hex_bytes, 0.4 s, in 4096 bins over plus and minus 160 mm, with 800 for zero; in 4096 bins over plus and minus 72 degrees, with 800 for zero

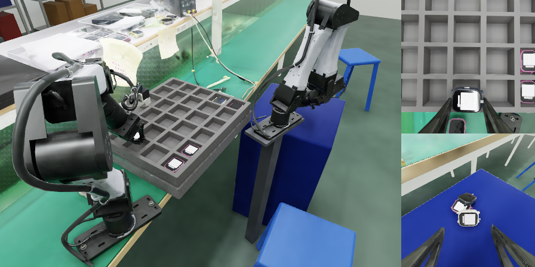R 401 619 1006, -27 57 77, 95 3 31, 77. L -189 472 582, 26 90 36, 83 -1 -57, 51. Camera 581, 0 62 78, 100 0 0

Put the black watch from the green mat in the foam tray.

7B580E8D38087C87FF2718107F085B8117FF7FC90D
